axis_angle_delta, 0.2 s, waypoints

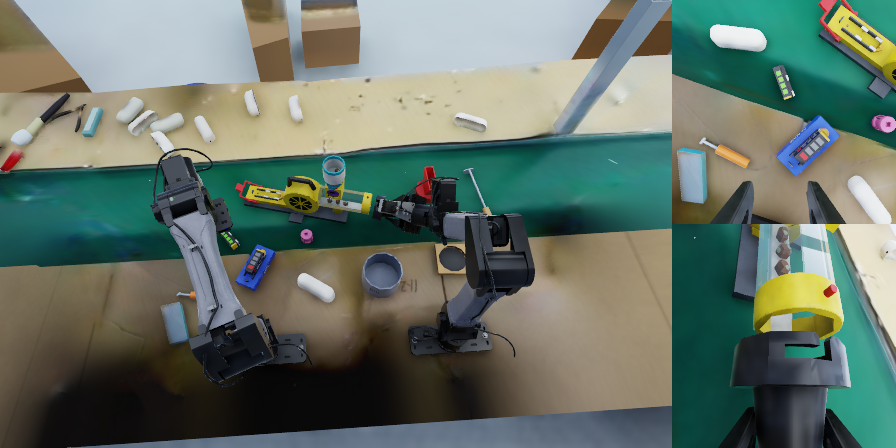R 354 -126 49, 53 62 -58, 84 -27 48, 42. L 235 318 231, 35 12 -93, 33 -94 0, 36. Camera -193 49 982, 48 -1 -88, -6 -100 -2

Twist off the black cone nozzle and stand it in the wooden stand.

right position: 0.4 0.1 0.6; rotation: 0.14 -0.95 0.29 1.5; gripper: 0.0
left position: 0.0 0.0 0.0; rotation: -0.71 0.70 0.05 0.1; gripper: 3.6
